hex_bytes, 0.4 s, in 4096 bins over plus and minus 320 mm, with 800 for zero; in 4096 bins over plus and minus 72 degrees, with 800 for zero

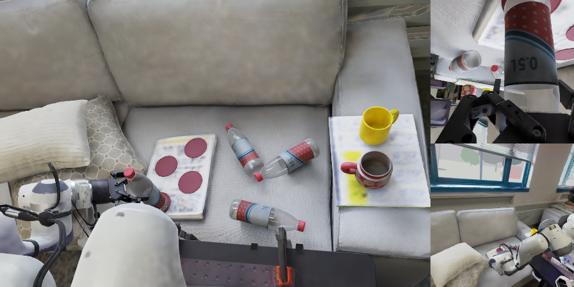R -479 919 460, 78 58 25, -35 8 93, 72. Camera 1069, -22 82 53, 97 26 0

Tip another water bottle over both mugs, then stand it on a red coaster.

7F680074C800807803015
